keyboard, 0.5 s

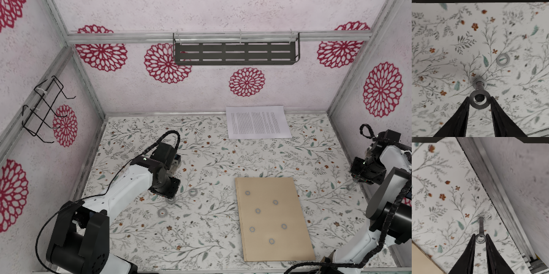R 563 803 459, 12 97 20, 86 0 -51, 18. L -139 795 408, 9 97 23, 93 0 -36, 36. Camera 882, -1 77 64, 100 1 0

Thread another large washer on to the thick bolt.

R> d2 f2 x6 L> x7
